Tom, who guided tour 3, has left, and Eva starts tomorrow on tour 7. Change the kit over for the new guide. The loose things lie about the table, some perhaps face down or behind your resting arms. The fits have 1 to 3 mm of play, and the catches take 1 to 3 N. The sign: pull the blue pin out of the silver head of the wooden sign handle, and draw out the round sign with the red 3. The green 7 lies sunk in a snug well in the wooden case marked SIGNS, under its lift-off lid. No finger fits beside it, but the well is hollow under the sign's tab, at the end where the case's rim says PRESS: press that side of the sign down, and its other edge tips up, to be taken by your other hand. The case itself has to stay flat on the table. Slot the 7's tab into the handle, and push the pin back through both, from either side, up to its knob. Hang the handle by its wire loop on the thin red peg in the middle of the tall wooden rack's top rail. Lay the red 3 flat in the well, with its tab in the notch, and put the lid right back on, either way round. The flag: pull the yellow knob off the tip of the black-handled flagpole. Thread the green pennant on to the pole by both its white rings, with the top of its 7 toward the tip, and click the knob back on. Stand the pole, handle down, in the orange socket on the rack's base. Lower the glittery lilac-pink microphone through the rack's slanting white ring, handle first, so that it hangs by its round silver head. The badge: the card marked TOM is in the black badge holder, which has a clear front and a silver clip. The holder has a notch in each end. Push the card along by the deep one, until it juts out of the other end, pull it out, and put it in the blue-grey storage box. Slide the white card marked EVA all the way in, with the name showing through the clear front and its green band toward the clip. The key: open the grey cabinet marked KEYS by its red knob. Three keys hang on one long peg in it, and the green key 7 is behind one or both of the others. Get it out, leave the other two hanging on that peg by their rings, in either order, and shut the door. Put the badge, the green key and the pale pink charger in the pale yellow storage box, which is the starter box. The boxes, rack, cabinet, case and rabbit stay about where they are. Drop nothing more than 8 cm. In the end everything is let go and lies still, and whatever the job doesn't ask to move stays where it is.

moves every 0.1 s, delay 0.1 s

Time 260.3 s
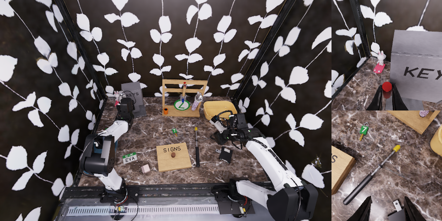C550 R573678353465582545580501560047 L432665407460526588591500541015

L498498504
L498498504
L498499503
L498499503
L499498503
L500498502
L501499501
L501498501
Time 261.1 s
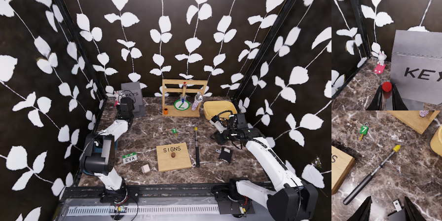C550 R573678353465582545580501560047 L431665408459527587591500542014

L501499501
L501499501
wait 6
L500499501501499500514
L500499501501499500513
L501499500501500500511
L501496498
L501494498
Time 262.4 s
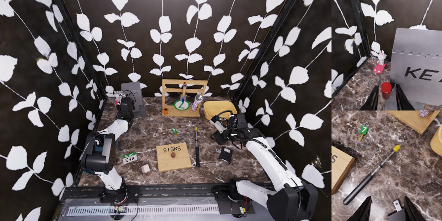C550 R573678353465582545580501560047 L431666409459527587591499542027

L501495498
L501495498
L501496498
L501496498
L501496498
L501497498
L501499498
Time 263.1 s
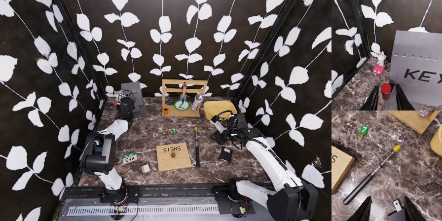C550 R573678353465582545580501560047 L431664408459526588591499542027

L501501499
L501503499
L501503499
L500503499
L500503499
L500503499
L500502500
